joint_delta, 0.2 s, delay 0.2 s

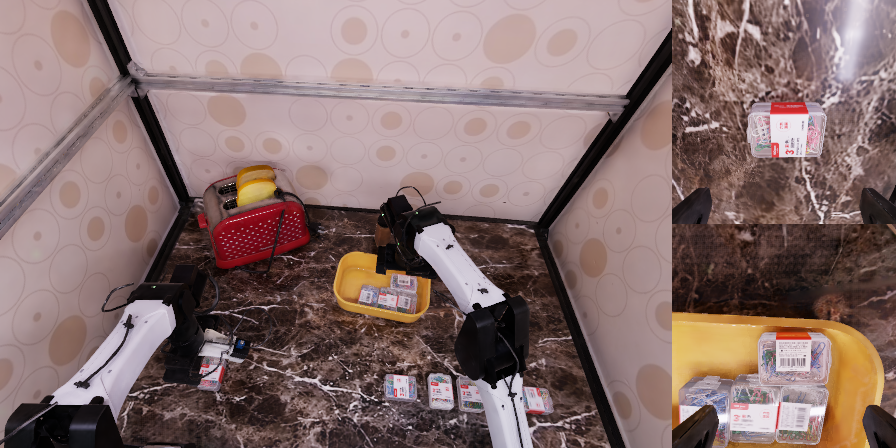R joints 25 138 132 -76 9 27, 466 -119 97, 21 -9 -97, -7 -100 7, 90. L joints 3 79 54 -67 -1 94, 207 320 93, -3 1 -100, -100 0 3, 94. Camera -44 24 859, 65 4 -76, 8 -100 2

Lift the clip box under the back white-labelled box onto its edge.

R491517426586500492499 L500500500500500500501
